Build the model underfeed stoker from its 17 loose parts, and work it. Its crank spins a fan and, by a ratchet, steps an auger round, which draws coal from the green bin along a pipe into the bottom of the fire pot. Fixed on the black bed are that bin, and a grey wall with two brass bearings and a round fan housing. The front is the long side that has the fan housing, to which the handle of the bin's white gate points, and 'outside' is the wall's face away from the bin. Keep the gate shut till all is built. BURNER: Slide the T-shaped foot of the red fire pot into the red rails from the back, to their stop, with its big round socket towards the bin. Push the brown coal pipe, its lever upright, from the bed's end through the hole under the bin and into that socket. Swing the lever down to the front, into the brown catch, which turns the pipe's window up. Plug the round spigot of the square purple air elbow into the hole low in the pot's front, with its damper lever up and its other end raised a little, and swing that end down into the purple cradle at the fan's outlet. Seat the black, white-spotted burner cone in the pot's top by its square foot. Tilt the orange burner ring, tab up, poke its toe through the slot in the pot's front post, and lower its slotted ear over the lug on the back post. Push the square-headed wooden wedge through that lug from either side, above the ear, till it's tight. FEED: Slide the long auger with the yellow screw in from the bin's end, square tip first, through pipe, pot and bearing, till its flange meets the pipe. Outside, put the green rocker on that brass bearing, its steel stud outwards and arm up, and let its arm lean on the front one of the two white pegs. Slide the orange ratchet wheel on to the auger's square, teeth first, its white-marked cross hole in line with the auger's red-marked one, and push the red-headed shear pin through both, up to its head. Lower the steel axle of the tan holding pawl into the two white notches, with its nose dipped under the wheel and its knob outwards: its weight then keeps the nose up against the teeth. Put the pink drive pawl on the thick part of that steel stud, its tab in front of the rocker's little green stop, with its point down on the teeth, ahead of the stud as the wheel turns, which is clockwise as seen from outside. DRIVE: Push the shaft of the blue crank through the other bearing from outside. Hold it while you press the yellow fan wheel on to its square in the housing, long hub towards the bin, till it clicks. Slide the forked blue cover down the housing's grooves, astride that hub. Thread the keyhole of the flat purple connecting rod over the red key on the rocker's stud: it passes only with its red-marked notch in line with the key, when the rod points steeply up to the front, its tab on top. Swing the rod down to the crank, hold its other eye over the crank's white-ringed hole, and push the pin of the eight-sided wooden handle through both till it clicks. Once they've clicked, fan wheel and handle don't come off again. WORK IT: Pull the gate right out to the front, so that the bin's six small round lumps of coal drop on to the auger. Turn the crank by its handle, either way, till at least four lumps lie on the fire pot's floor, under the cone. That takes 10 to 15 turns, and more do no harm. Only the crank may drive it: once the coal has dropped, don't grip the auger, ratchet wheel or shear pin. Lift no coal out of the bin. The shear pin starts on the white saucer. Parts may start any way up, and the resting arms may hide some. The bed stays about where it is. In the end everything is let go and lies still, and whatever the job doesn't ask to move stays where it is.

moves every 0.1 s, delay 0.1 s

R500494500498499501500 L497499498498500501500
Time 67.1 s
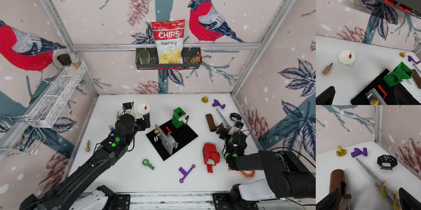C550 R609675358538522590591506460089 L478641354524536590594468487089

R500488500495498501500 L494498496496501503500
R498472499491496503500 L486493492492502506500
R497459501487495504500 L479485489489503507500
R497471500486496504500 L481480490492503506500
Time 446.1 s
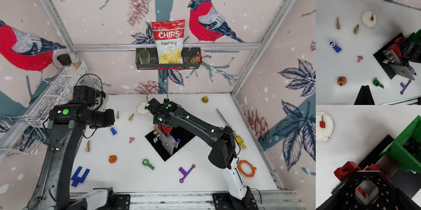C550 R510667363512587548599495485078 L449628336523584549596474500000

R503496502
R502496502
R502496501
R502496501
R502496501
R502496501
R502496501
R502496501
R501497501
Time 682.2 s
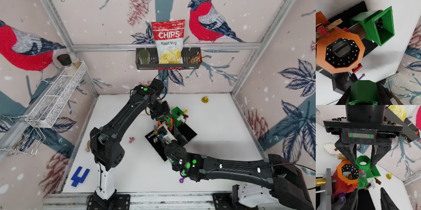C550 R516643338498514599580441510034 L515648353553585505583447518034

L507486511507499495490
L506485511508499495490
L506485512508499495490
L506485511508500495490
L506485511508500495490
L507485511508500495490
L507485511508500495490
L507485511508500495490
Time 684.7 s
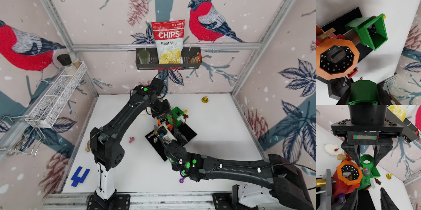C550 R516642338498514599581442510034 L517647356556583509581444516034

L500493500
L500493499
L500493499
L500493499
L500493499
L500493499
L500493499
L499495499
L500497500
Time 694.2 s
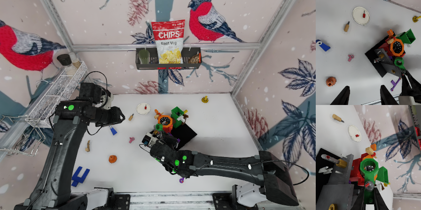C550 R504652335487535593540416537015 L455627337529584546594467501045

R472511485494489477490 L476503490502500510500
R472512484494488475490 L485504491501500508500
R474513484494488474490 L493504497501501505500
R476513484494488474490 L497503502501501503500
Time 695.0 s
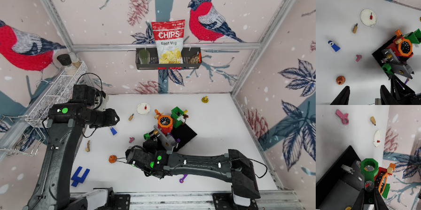C550 R484663328489553584488415551015 L450627336524585547596472501045

R484521490492490471490 L496501501502500503500
R489523495492491470490 L496501501502500503500
R498521503492493472490 L496501501502500503500
R506519508493495475490 L496501501501500503500
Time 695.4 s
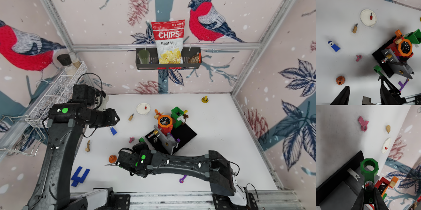C550 R477669327495560580467423555015 L450627336524585547596472501045

R514504508495497483490 L496501501502500503500
R518492509497498490490 L496501501501500503500
R516483508499499496490 L496501501502500503500
R512480505 L496501501502500503500
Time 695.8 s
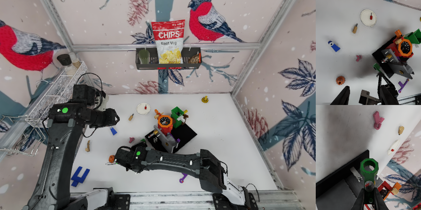C550 R479674330502564577454432558015 L450627336524585547596472501045

R511479503 L496501501502500503500
R510478503 L496501501501500503500
R509480502 L496501500501500503500
R506481502 L496501500501500503500
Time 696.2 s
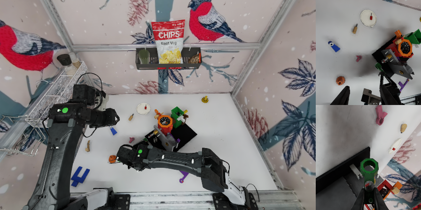C550 R481673331503564577453433558015 L450627336524585548596472501045

R503485502 L496502500501500503500
R501488501 L496501500501500503500
R501490502501500501490 L497501500501500503500
R501493502501500500490 L496501500501500503500
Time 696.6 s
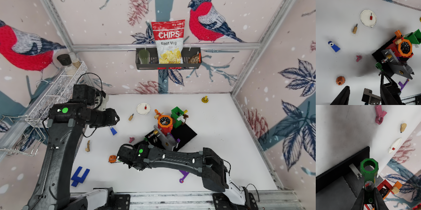C550 R481673331503564577453433558015 L450627336524585548596472501045

R501493502 L496501500501500503500
R501493502 L496501500501500503500
R501493502 L497501500501500503500
R501493502 L496501500501500503500
R501493502 L496501500501500503500
R501493502 L496501500501500503500
R501493501 L497501500501500503500
R501494501 L496501500501500503500
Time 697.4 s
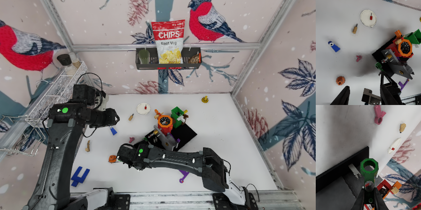C550 R481673331502564577453433557015 L450627336524585548596472501045

R502496500 L496501500
R502497500 L496501500
R502497500 L496501500
R502497500 L496501500
R502497500 L496501500
R502497500 L497501500501501503500
R502497500 L497501500501500503500
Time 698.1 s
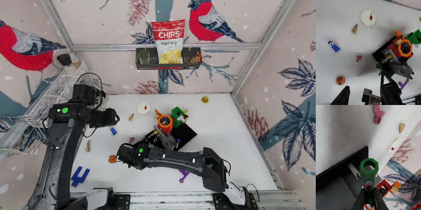C550 R481672332502564577453433557015 L450627336524585548596472500045

R501497501 L497501500
R501497501 L497501500
R501497501 L497501500
R501497501 L497501500
R501497501 L497501500
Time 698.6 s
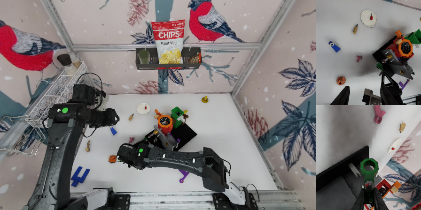C550 R481672331503564577453433557015 L450627336524585548596473500045

R501497501 L498501499
R501497501 L498501499
R502495502 L498501499
R503492503 L498501499
R505490503
R506488503
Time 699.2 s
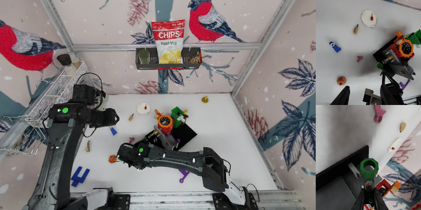C550 R482672332503564577452433558015 L450627336523585548596473501045

R505488502
R504489501
R502494500
R501499500500500499490
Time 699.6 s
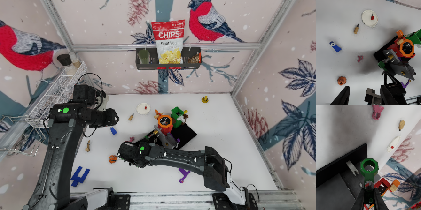C550 R482671333503564577453433557015 L449628336523585548597474501045

R500503500
R500502500
R499502500
R499502500
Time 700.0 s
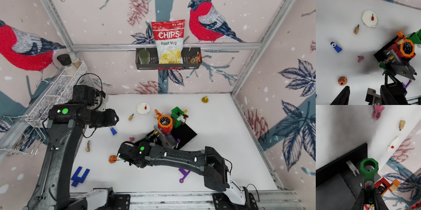C550 R483671333503564577452434557015 L449627336522585548597474500045

R499502500
R499502500
R499502500
hold
R499502500
R500503500
R500503499
R500504499
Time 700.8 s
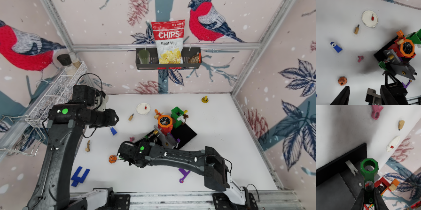C550 R482670333503564577453433557015 L449627336522585548597474500045

R500504500
R500504499
R500504499
R500504499
R500504499
R500504499
R500504499
R500504499
R500505499
R500507499
R500507499
R500507499
R500505500
R500504499
R500504499
R500504499
R500503499
R500504499
R500504500
R500504500
R500504500
R500504499
R500503500
R500503500
R500503499
R500503499
R500503500
R500506500
R500508500499500498490
R500508499
R500507499
R500501500
R500497500500500501490
R500497500
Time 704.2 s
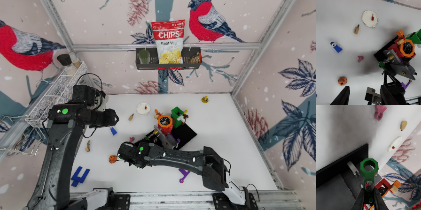C550 R482672333504564577452434558015 L449627336522585548597474500045

R500497500
R500497500
R500497500
R500497500
R500497500
R500497499
R500497500
R500497500
R500497500
R500497500
R500497500
R500497500
R500497499
R500497499
R500497499
R500497499
R500497500
R504493501
R507489502500500502490
R511489505
R514489509
R514491512
R513494512
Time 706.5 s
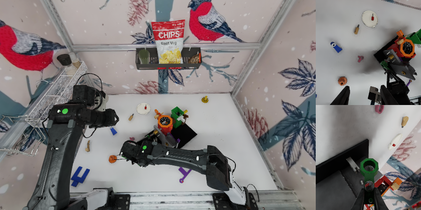C550 R486671334505564577452434558015 L449627336522585548597474500045

R510496510
R508496508
R505495506500498503490
R503495505500498503490
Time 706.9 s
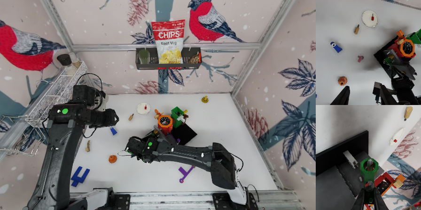C550 R491671338505563577452434557015 L449627336522585548597474500045

R503495505499499503490
R500496503499499503490
R500496502499499503490
R498499500
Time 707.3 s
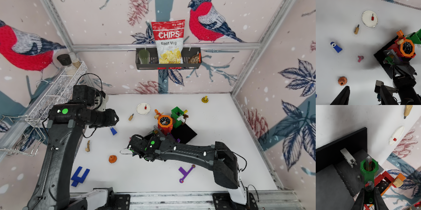C550 R492670340505563578452433557015 L449627336522585548597474500045

R497502500498499501490
R497503500
R497503500
R497503500
R497503500
R497503500
R497503500
